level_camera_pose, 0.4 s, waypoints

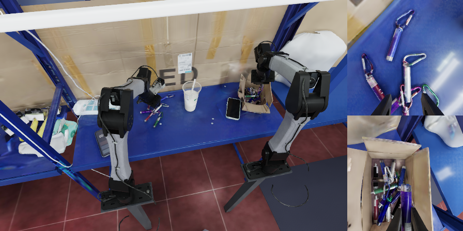R 456 664 740, 37 84 40, 92 -29 -26, 13. L -101 753 677, 27 89 37, 80 0 -59, 41. Camera 815, 0 79 62, 100 1 0
R614666435537584540592471474013 L475688419527589537580500441041

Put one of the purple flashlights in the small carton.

R617676441537584540592472473000 L475688419527589537580500441040
